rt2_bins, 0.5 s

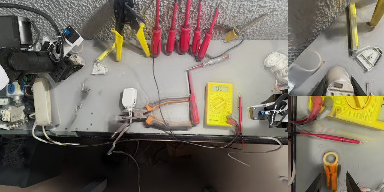R 380 -283 34, 10 27 -96, 98 16 14, 39. L 492 287 29, 37 -37 -85, -70 -71 1, 39. Camera 276 23 609, 21 7 -98, 8 -100 -5

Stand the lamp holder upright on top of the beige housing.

0 169 162 148 141 122 133 145 101 139 174 129 123 127 158
